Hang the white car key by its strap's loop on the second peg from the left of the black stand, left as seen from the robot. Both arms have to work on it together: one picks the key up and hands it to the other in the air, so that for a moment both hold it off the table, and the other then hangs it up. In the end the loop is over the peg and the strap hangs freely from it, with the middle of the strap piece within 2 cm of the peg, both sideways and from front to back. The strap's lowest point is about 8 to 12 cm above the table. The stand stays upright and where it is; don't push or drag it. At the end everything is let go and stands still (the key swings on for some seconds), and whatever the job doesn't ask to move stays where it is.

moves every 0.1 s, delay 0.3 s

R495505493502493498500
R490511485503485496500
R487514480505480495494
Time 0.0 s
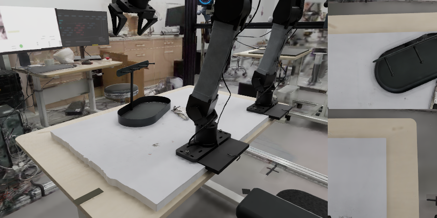C519 R566509538466588534567497574092 L473507436462586535569501572093

R487511478507477495494
R488510478508477495495
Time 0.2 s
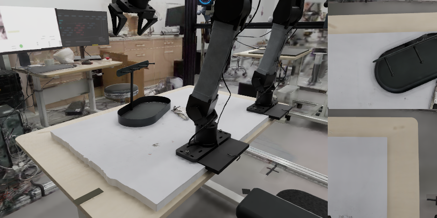C519 R565511537466588532565497576092 L473507436462586535569501572093

R488510479508476494500
R489512480508477494500
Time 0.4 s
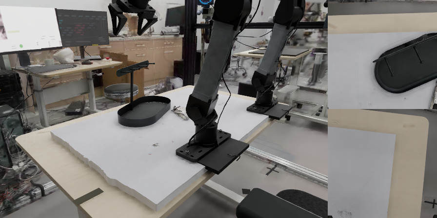C519 R562514533465589529556495583088 L473507436462586535569501572093

R488512480508477494500
R489512480508477494494
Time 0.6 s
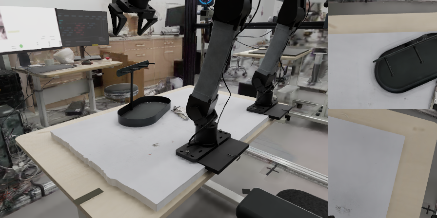C519 R559517529464590526544492589086 L473507436462586535569501572093

R489511480509477495494
R489512481509477495494
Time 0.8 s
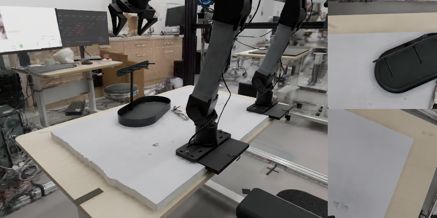C519 R557519525464590524532488594085 L473507436462586535569501572093

R489511481508476495500
R488512481508477495500
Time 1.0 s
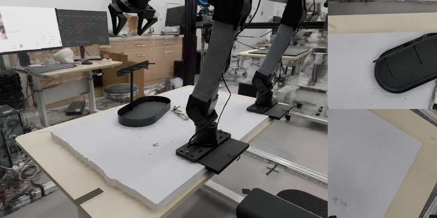C519 R554522521464591521519485597081 L473507436462586535569501572093

R488512481508476495500
R488514481508477494495
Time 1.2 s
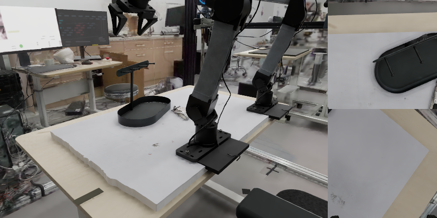C519 R552525517464591519506482598078 L473507436462586535569501572093

R488514481508477494495
R487515482507477494495
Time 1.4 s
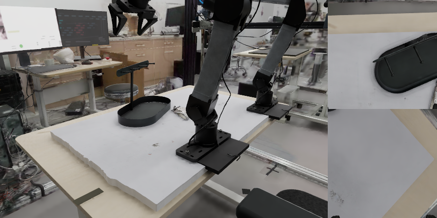C519 R550526515464592518496480598077 L473507436462586535569501572093

R486517482507477494500
R486518482507477493495
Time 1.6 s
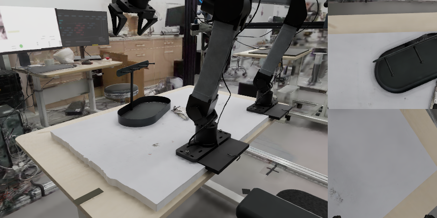C519 R548529510464592515480476595074 L473507436462586535569501572093

R486518482507476493500
R486517482507477493500
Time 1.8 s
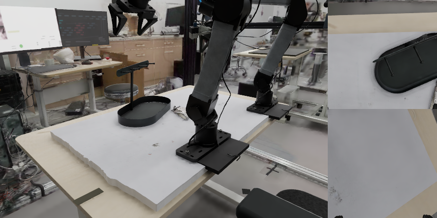C519 R546531506465593514467474591071 L473507436462586535569501572093

R486517482507476494500
R486517482507476494495
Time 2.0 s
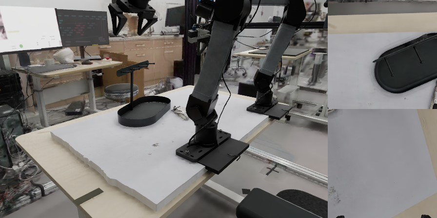C519 R544534503466593512458474587069 L473507436462586535569501572093

R487518482507476494495
R486518481507476493495
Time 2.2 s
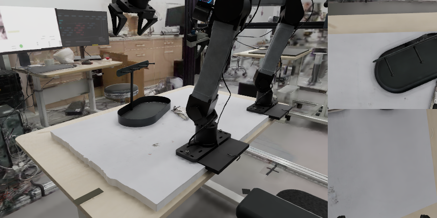C519 R541537499469594510444473578067 L473507436462586535569501572093

R486518481507476493500
R485517482507476494495
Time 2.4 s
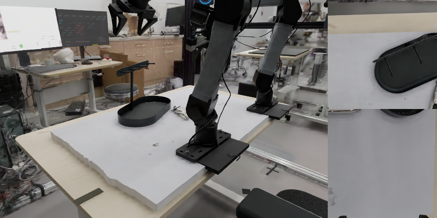C519 R539540495470595509433473569064 L473507436462586535569501572093

R484515482506476495500
R484514482506476495500
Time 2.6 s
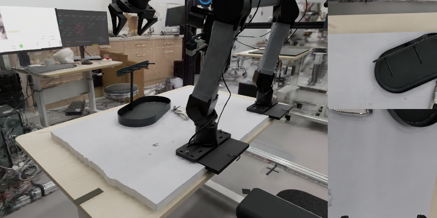C519 R537543491473596507424474560061 L473507436462586535569501572093

R482513481506476495500
R480511481506476497495
